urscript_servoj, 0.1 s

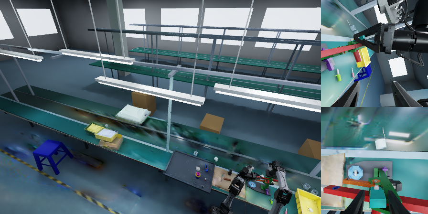R joints -6 107 112 -72 0 -2, 430 -243 231, 37 -3 -93, -7 -100 1, 40. L joints -27 98 57 37 53 -69, 346 -125 264, 17 -98 -5, -30 -11 95, 54. Camera -861 589 1754, 80 25 -54, 30 -95 0
servoj([-0.1072, 1.8739, 1.9461, -1.2514, 0.0079, -0.0390]) # right
rq_move(145) # right
servoj([-0.4732, 1.7019, 0.9982, 0.6501, 0.9239, -1.2115]) # left
rq_move(105) # left

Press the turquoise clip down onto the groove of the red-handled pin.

servoj([-0.1074, 1.8711, 1.9526, -1.2532, 0.0035, -0.0364]) # right
rq_move(141) # right
servoj([-0.4674, 1.6960, 0.9954, 0.6350, 0.9208, -1.2068]) # left
rq_move(104) # left
